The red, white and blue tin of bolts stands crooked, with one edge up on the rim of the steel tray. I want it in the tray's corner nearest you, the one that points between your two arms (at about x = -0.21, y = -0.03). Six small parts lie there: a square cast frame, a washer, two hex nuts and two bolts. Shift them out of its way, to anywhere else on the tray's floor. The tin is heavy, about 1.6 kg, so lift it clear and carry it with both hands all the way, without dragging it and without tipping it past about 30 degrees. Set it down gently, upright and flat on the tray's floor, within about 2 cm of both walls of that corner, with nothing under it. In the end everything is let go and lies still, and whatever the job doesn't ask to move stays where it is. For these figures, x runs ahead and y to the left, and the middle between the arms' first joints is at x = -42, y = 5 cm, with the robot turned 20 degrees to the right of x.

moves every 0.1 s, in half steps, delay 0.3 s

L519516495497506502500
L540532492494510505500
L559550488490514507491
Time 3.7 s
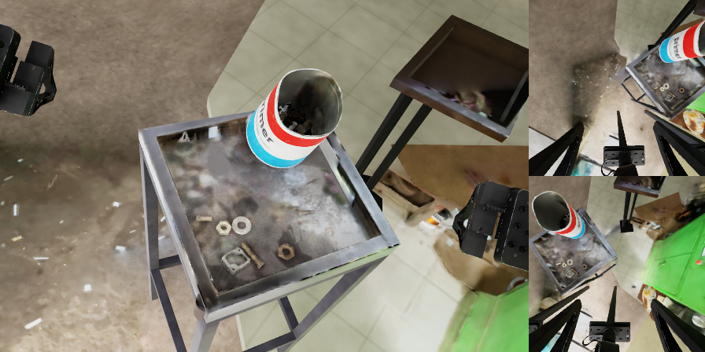C556 R579599303510587548597501477095 L450598334513587548597498476095

L563552487490514507491
L562548488493512508495
L541530494496506505500
L542534496496504505493
L548540496495506506493
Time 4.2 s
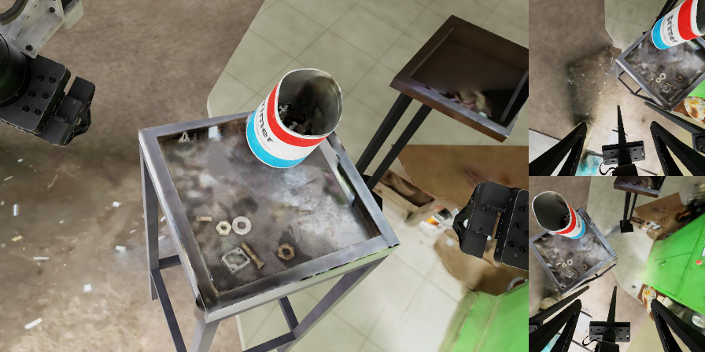C556 R580599303510587548597501477095 L462608332515591538593500463086

L560554492489510508500
L548544496490506507500
L546546498492506506494
L549548495492506506494
L560556489489510508500
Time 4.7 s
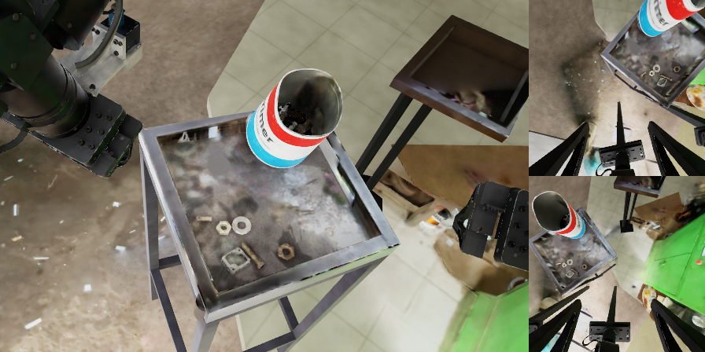C556 R580599303510587548597501477095 L473616329514594531588502453080

L546546495490508507500
L546546495490506507493
L550548492490508507493
L560556489490512510500
L547548489490508507500
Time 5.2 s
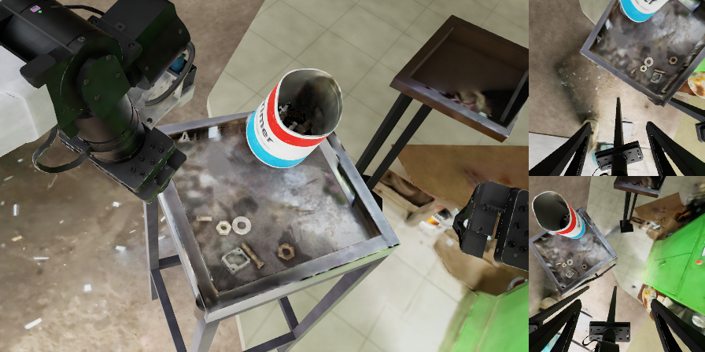C556 R580599303510587548597501477095 L483625328513596524584502446072

L546548490490508507494
L548548491490508507494
L560558487487512510500
L550546490490510507500
L551540491492510506493
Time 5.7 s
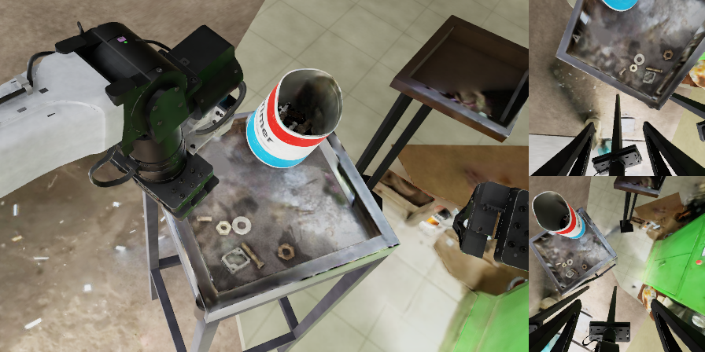C556 R580599303510587548597501477095 L494635326510598517578503438064

L558534494494510505493
L571544491489514506500
L556538490491510504500
L547540489489510506494
L544536489491510504494
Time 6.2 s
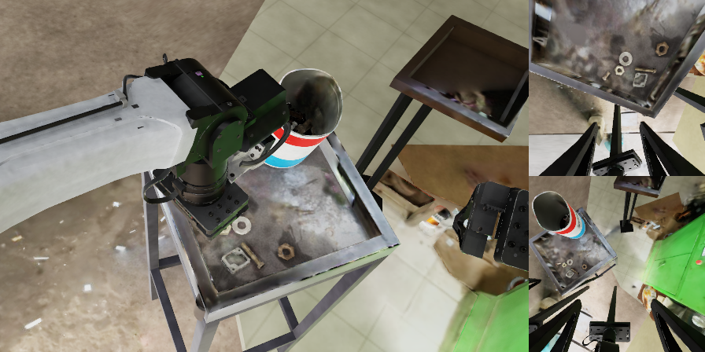C556 R580599303510587548597501477095 L506645324505599509571503429057

L549536488488512504500
L542536486488512504500
L532528486490510503500
L522524489492506503500
L513522490494504502500
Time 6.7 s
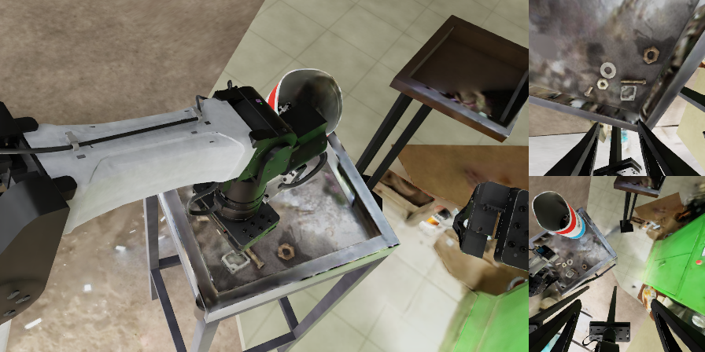C556 R580599303510587548597501477095 L515654323501600504565502424052

L510520493
L507520492
L504524489
L503526488494502502500
L499530486492502503500
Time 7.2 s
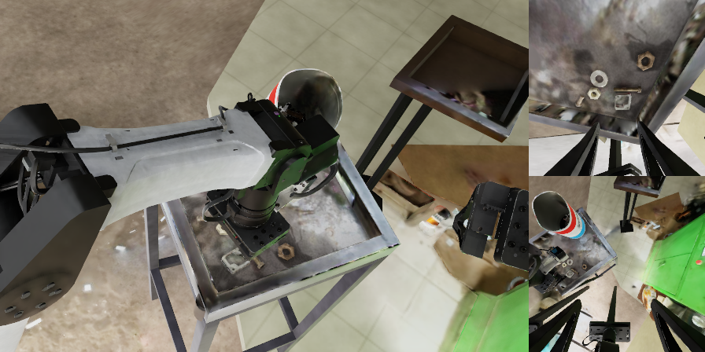C556 R580599303510587548597501477095 L518658323501600504564502423052

L496526485492502503500
L496520485492502503500
L496516485492502503500
L495514484494502505500
L493512485494502505500
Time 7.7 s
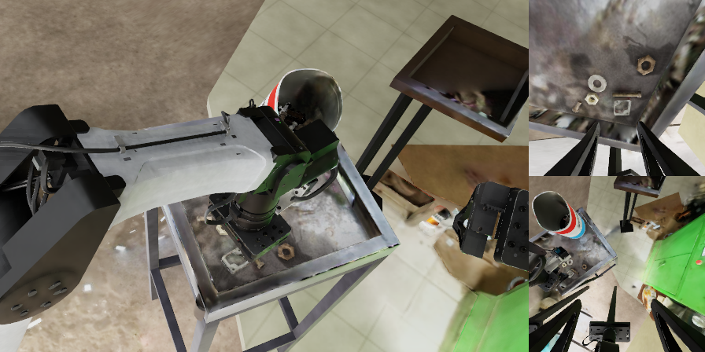C556 R580599303510587548597501477095 L519660323502600504564502423052

L492514483492502506500
L492512486494500505500
L494508489495500504500
L494504492
L498500497
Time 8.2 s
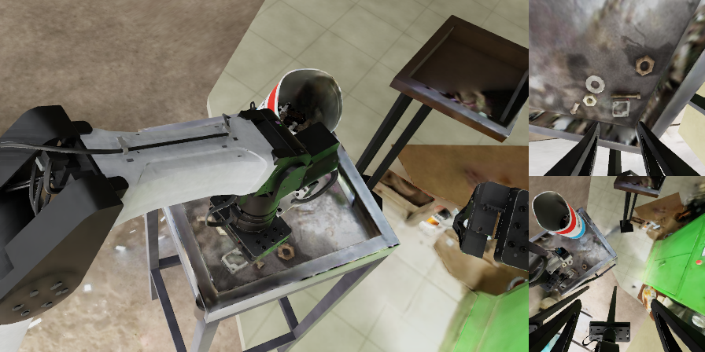C556 R580599303510587548597501477095 L519661323502600503563501423052

hold
hold
hold
hold
hold
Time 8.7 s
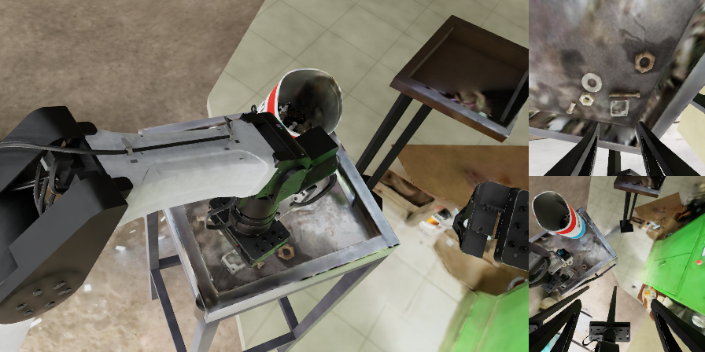C556 R580599303510587548597501477095 L519662322501600502563501422052

hold
L499516496
L498530494498500501500
L497538492
L503528498
L508524501
L511520504504500495500
